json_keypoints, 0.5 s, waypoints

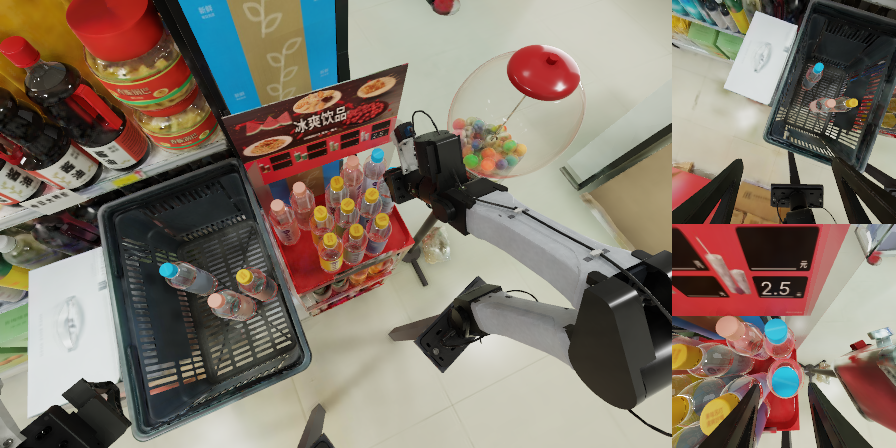R 321 -334 224, 66 -21 -72, -31 -95 -1, 50. L 276 280 424, 44 2 -90, 3 -100 0, 92. Camera 140 3 830, 28 -24 -93, -66 -75 0
{"right": {"points": [242.2, -308.3, 310.4, 332.3, -300.6, 224.1, 310.4, -366.7, 223.4]}, "left": {"points": [223.6, 278.3, 531.5, 278.0, 224.2, 423.6, 274.4, 336.3, 423.8]}}

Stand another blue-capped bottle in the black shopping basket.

{"right": {"points": [252.9, -313.0, 291.2, 342.2, -304.6, 204.1, 320.4, -371.3, 203.6]}, "left": {"points": [223.5, 278.3, 531.7, 278.0, 224.2, 423.7, 274.4, 336.3, 424.0]}}
